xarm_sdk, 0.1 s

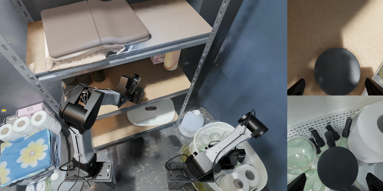R 110 -527 157, 0 -70 -71, -100 1 0, 94. L 421 33 384, 60 -32 -74, -48 -88 -1, 95. Camera -139 -16 1195, 56 0 -83, 0 -100 0
right.set_servo_cartesian([110.0, -527.4, 157.3, -179.9, -44.4, -90.4])
right.set_gripper_position(842)
left.set_servo_cartesian([421.2, 32.9, 383.9, -179.1, -42.6, -29.5])
left.set_gripper_position(850)

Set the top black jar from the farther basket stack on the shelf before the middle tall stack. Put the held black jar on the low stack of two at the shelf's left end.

right.set_servo_cartesian([112.1, -535.4, 145.4, -178.7, -43.8, -89.9])
right.set_gripper_position(850)
left.set_servo_cartesian([434.7, 27.8, 379.2, -179.2, -44.4, -28.4])
